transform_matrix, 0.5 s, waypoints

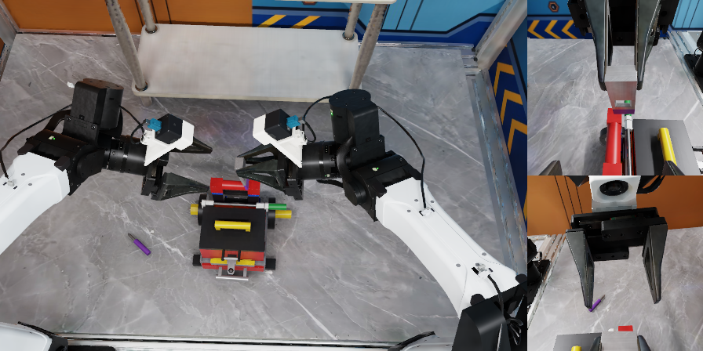R 285 -18 245, 3 96 -26, 100 -5 -6, 22. L 291 51 219, 1 -94 -35, -100 -1 0, 66. Camera -43 -40 890, 43 -1 -90, 2 -100 2
right matrix: 0.071 0.997 0.032 0.285 0.260 -0.049 0.964 -0.018 0.963 -0.060 -0.263 0.245; gripper: 0.022
left matrix: -0.003 -1.000 0.007 0.291 -0.350 -0.005 -0.937 0.051 0.937 -0.005 -0.349 0.219; gripper: 0.066

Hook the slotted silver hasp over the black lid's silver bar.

right matrix: 0.001 1.000 0.006 0.290 0.177 -0.006 0.984 -0.004 0.984 0.000 -0.177 0.247; gripper: 0.010
left matrix: -0.002 -1.000 -0.006 0.288 -0.339 0.006 -0.941 0.050 0.941 0.000 -0.339 0.220
